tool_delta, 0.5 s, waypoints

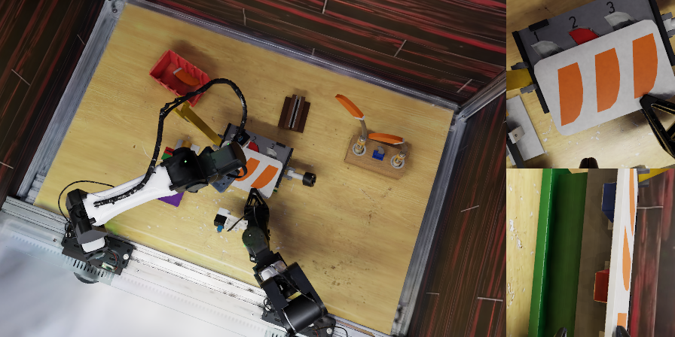R 2 1392 223, -9 32 94, 4 -94 32, 31. L -71 1240 271, 25 93 28, 73 1 -68, 0. Camera 1469, 0 98 21, 100 0 0

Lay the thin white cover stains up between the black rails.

R500510460495499504502 L500500500500500500500
